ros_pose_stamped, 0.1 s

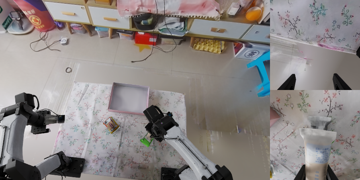R 205 -149 100, 5 5 -100, -61 -79 -7, 33. L 180 410 124, -1 0 -100, -97 -24 0, 62. Camera 70 -48 920, 41 3 -91, 10 -99 2
right_pose: {position: {x: 0.2049, y: -0.1490, z: 0.1003}, orientation: {x: -0.945, y: 0.326, z: -0.014, w: 0.033}}
right_gripper: {position: 0.0326}
left_pose: {position: {x: 0.1797, y: 0.4099, z: 0.1237}, orientation: {x: -0.788, y: 0.616, z: 0.004, w: 0.000}}
left_gripper: {position: 0.0623}

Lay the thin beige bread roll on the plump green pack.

right_pose: {position: {x: 0.2044, y: -0.1490, z: 0.0979}, orientation: {x: -0.945, y: 0.326, z: -0.014, w: 0.034}}
right_gripper: {position: 0.0310}
left_pose: {position: {x: 0.1799, y: 0.4100, z: 0.1236}, orientation: {x: -0.788, y: 0.615, z: 0.003, w: 0.000}}
left_gripper: {position: 0.0631}
